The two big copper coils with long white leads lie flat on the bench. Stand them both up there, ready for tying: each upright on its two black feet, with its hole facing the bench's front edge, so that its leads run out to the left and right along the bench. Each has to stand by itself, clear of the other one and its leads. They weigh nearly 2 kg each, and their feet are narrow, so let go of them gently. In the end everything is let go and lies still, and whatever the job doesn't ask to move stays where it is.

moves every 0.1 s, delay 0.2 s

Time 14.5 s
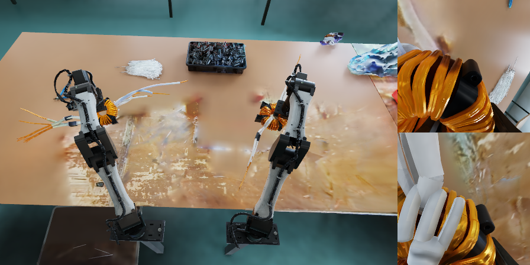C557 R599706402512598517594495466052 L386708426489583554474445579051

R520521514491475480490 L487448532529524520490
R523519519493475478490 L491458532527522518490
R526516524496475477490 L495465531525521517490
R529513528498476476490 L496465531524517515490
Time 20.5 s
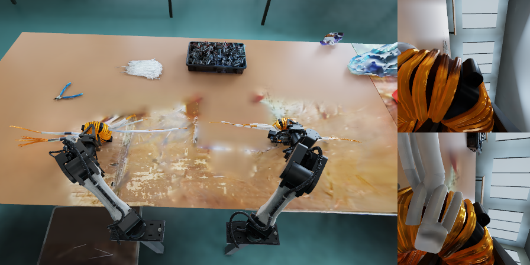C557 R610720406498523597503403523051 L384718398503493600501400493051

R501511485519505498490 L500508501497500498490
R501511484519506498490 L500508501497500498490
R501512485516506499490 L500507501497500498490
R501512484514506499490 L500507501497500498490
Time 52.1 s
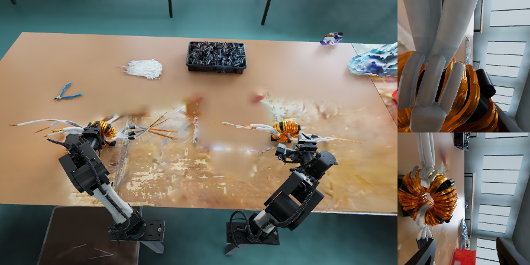C557 R610704377502519598500402519069 L389719400504518598502402518054

L491504495511497496490
L491504494511497496490
L491504495510496496490
L491505496508496496490
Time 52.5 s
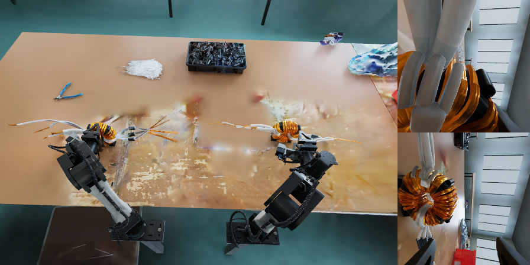C557 R610704377502519598500402519069 L389718398506508600503400508054

L491505498505495496490
L491505499504495496490
L491505500502495497490
L491505500502495497490
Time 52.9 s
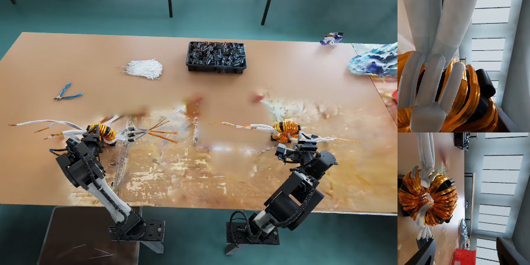C557 R610704377502519598500402519069 L389718397506503600502400503054

L491505501502495497490
L491505501502495497490
L491505501501495497490
L492504501500495497490
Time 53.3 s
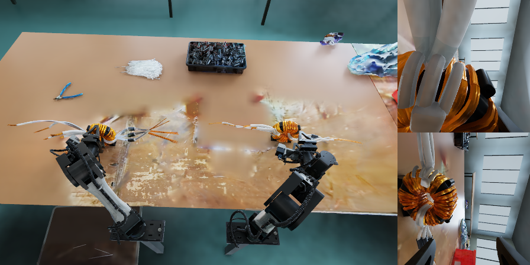C557 R610704377502519598500402519069 L389718396506501600502400501054

L492504501499496497490
L493504501499496497490
L493504501498496497490
L493504501498496497490
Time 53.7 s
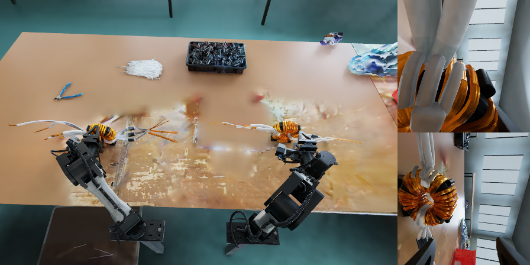C557 R610704377502519598500402519069 L389718396506499600502400499054

L493504501498497497490
L494504501498497498490
L494504501498497498490
L496504501498498498490
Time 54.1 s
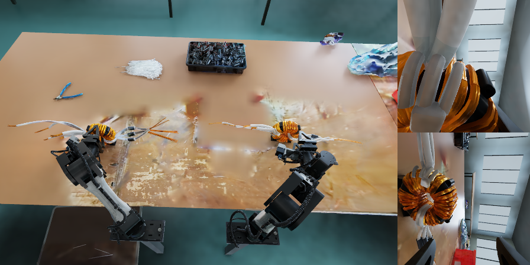C557 R610704377502519598500402519069 L389718397505499600501400499054

L496504501498498498490
L497505501
L498505500
L498505500
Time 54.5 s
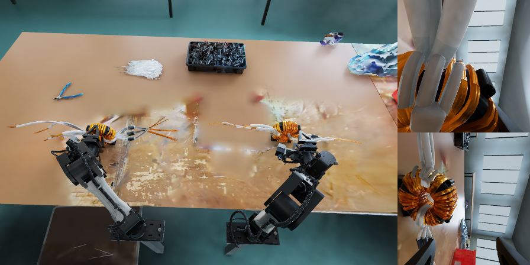C557 R610704377502519598500402519069 L388718397504499600501400499054

L499505500
L499504500
L499505499
L500504499
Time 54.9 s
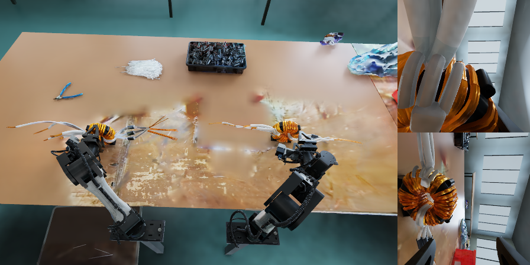C557 R610704377502519598500402519069 L388718397504499600501400499054

L500505499
L503503499499501500514
L506502499499503501505
L508500499499504503500
L511496498502506507507
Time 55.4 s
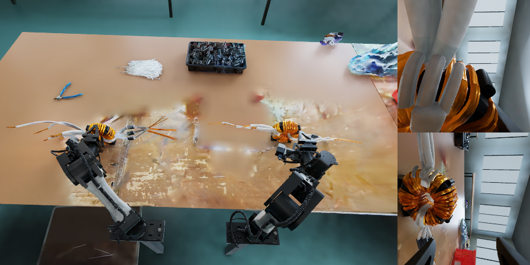C557 R610704377502519598500402519069 L387719397502501600496400501061

L512497498502506508509
L512496498502506508506
L511497498502505509500
L511497498502506509500
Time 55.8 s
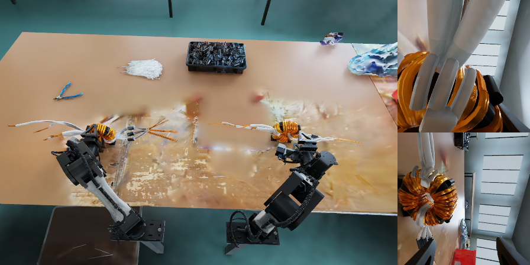C557 R610704377502519598500402519069 L387719397502501600494400501068

L511497498502506509500
L511496498502506509500
L511496498502506509500
L511497498502505509500
L511497498502505509500
L511496498502506509500
L511497498502506509500
L511497498502505509500
L511497498502505509500
L511497498502506509500
L511497498502506509500
L511497498502505509500
L511497498502505509500
L511497498502506509500
L511497498502505509500
L511497498502505509500
L511497498502505509500
L511497498502505509500
L511497498502506509500
L511495498502505509500
L511493498502505509500
L511493498502506509500
L511493498502506509500
L511493498502506509500
L511493498502505509500
L511493498502505509500
L511493498502506509500
L511493498502506509500
L511493498502506509500
L512490498503506510500
L513487497504507511500
L514485497505507512500
L515482497506508513500
L515482497506508513500
L515482497506508513500
L515482497506508513500
L515482497506508513500
L514483497505507513500
L513484497505507512500
L512489497504506509500
L511491498503505506500
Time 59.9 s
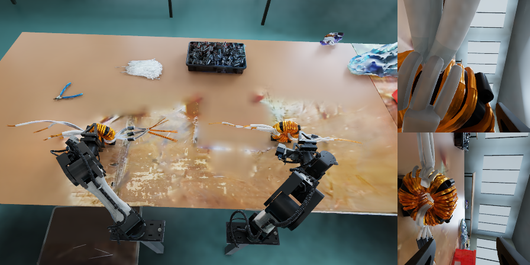C557 R610704377502519598500402519069 L388717397504500600501400499068

L510491498503505504500
L508492498503504502500
L506493499503503501500
L505493500502502501500
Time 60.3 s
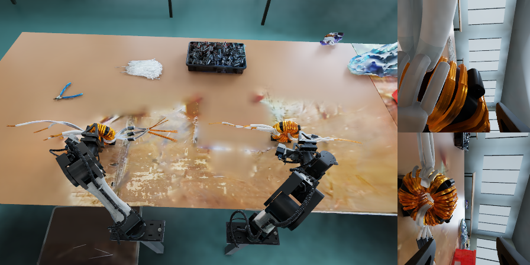C557 R610704377502519598500402519069 L389716396506499600504400499069

L505494500502502500500
L504494501
L503494501
L502494501
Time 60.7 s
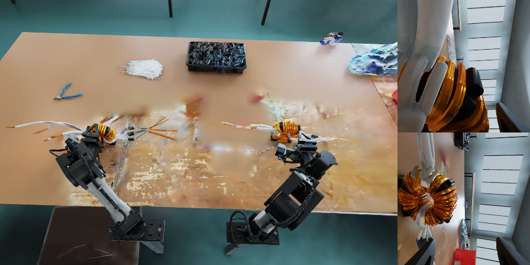C557 R610704377502519598500402519069 L390716396507499600505400499069

L502494501
L501494502
L501494502
L500495501
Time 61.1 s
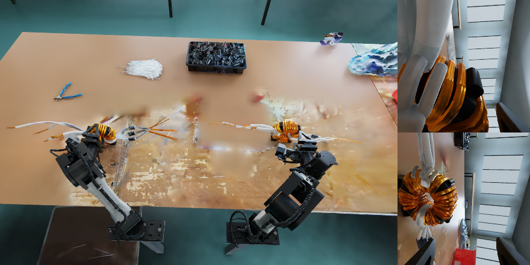C557 R610704377502519598500402519069 L390716396508499600504400498069

L500495502
L498500501501499500500
L497504501500499500500
L496507500499498499500
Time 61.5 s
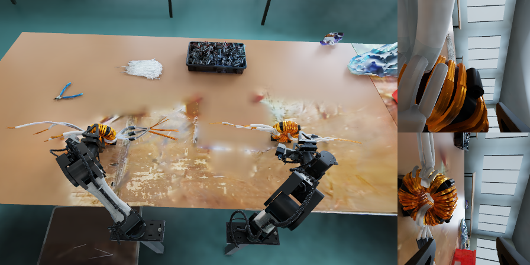C557 R610704377502519598500402519069 L390716396508499600503400499069

L495510500
L494512500498497499500
L494513500498497499500
L494512500498497499500
L494512500498497499500
L494509500498497499500
L495507500498497499500
L496507500498497499500
L495507500498497498500
L495507500498497498500
L495507500498497499500
L496507500498497499500
L495507500498497499500
L495507500498497499500
L496507500498498499500
L496506500498498499511
L497504500498498499511
L497505500497498498506
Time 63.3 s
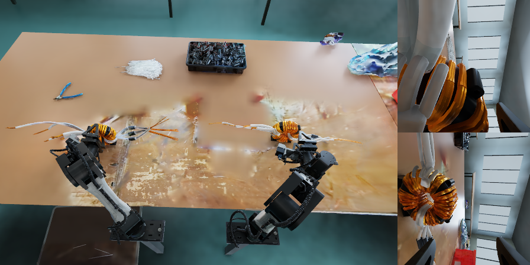C557 R610704377502519598500402519069 L390715396508498600504400497076

L497507500497497498500
L497507500497497498500
L497507500497498498500
L497507500497498498500
L497507500497498498500
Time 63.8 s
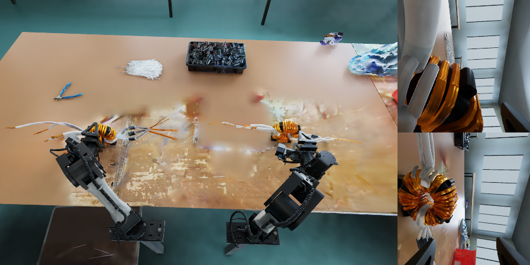C557 R610704377502519598500402519069 L390715396508497600504400497080

L497507500497498498500
L498507500497498498500
L498507499497498498500
L498507499497499498500
L498507499498499498500
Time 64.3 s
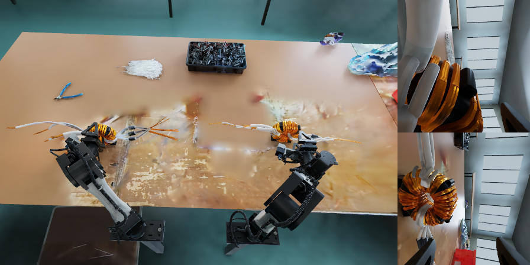C557 R610704377502519598500402519069 L390715396507498600503400498080

L498506500
L499506499
L499506500
L499506500
L499506499
L499506499
L499506500
L499506500
L499506500
L499505500
L499505500
L499505499
L499505499
L499505499
L499505499
L499504499
L500504499
L500503499
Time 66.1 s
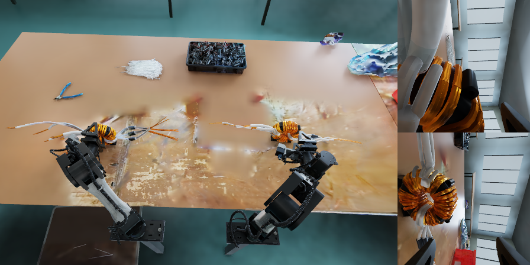C557 R610704377502519598500402519069 L390716396506499600502400499080

L500502500
hold
hold
hold
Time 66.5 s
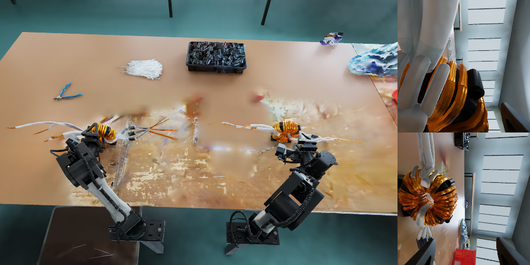C557 R610704377502519598500402519069 L390716396506499600502400499080

hold
L501499498
L500498495
L500498492
L501497491
L499495490
L499493490
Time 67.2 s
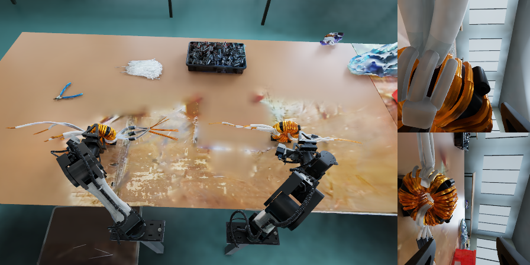C557 R610704377502519598500402519069 L390718395505501600500400501080

L500490489502502503500
L501488490503502503500
L501486489503503504500
L502484489504503504500
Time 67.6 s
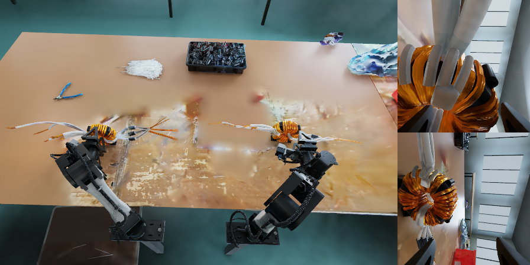C557 R610704377502519598500402519069 L389720392504503600498400503080

L502482490504503505500
L502481490505503505500
L502478490506503506500
L502478490506502506500
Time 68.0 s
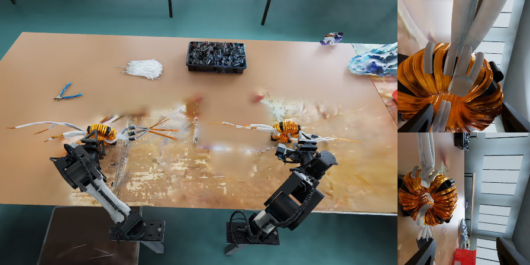C557 R610704377502519598500402519069 L389722390504504600496400505080

L502477493506502507500
L502475496506503507500
L502474497507503507500
L502475497507503507500
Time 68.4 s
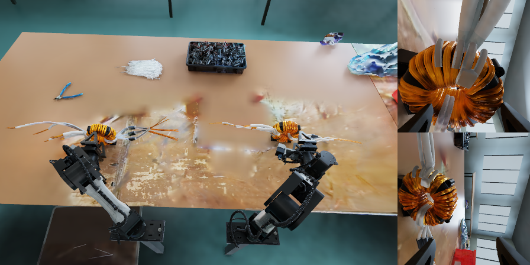C557 R610704377502519598500402519069 L389722388504505600495400505080

L501476498506502507500
L501476498506502507500
L501478498506502507500
L501486499504501505500
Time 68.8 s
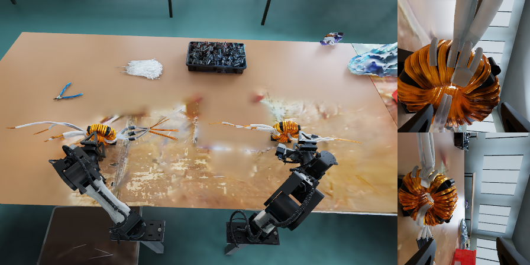C557 R610704377502519598500402519069 L389720387505503600497400503080

L501495499502501503500
hold
hold
hold
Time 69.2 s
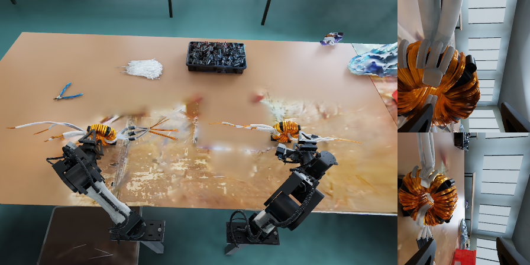C557 R610704377502519598500402519069 L390716387507499600501400499080

hold
hold
hold
hold
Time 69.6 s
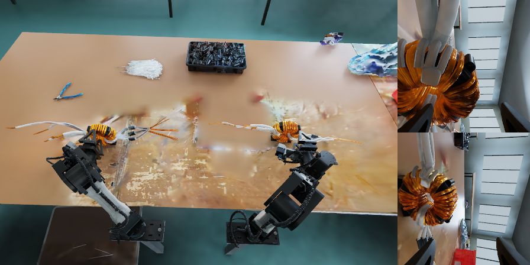C557 R610704377502519598500402519069 L390716387507499600502400499080

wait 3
L499501492
L498500483499499499500
L498495474498500500500
L498487470498501501500
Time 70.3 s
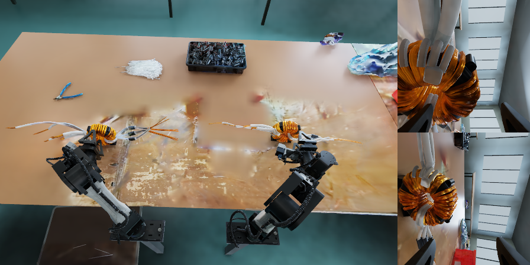C557 R610704377502519598500402519069 L389717385506501600501400501080

L500478473495502502500
L503478476491503500500
L505478481486503497500
L506481485482503495500
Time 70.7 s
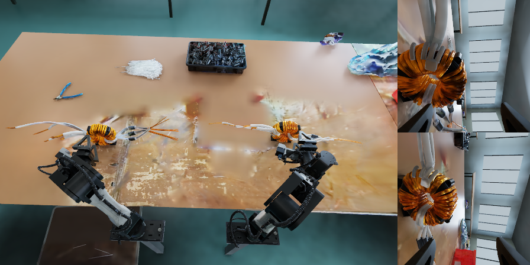C557 R610704377502519598500402519069 L387708375503501600508400501080

L504497492484503492500
L503508497487503491500
L503521499489502489500
L503519500492502490500
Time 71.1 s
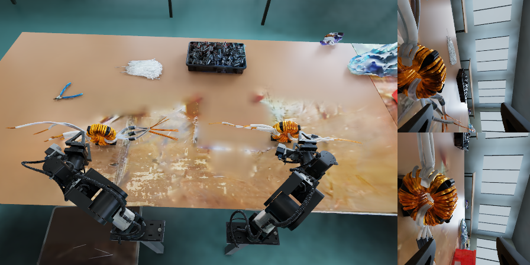C557 R610704377502519598500402519069 L389699371504511599509401511080

L501510501495502494500
L500505502497502496500
L499503502498501497500
L499501502
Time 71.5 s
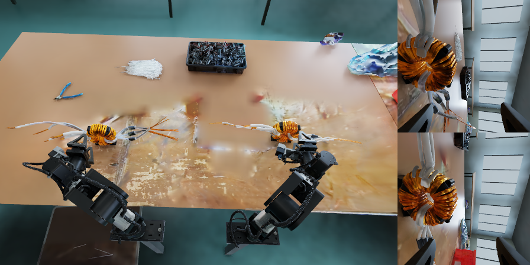C557 R610704377502519598500402519069 L389703371506515599504401515080

L500502501
L500502501
hold
hold
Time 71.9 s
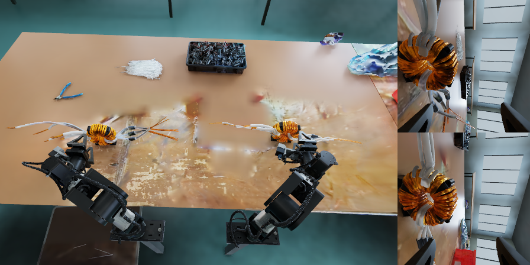C557 R610704377502519598500402519069 L389703371506516598503401516080

hold
hold
hold
hold
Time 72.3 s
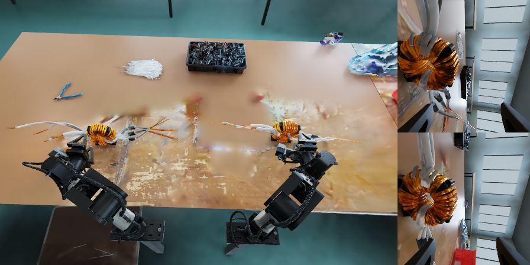C557 R610704377502519598500402519069 L389703371506517598502401516080

hold
hold
hold
hold
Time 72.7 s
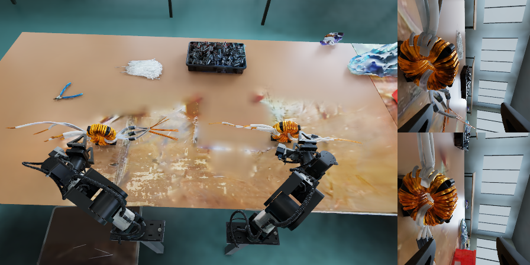C557 R610704377502519598500402519069 L389703371506517598502401516080

hold
hold
hold
hold
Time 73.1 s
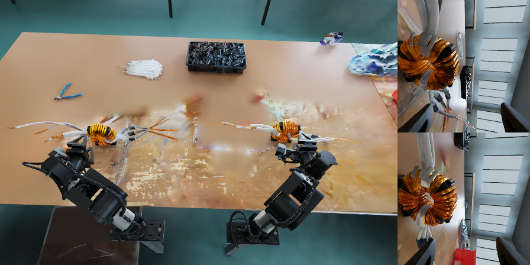C557 R610704377502519598500402519069 L389703371506517598502401516080

done
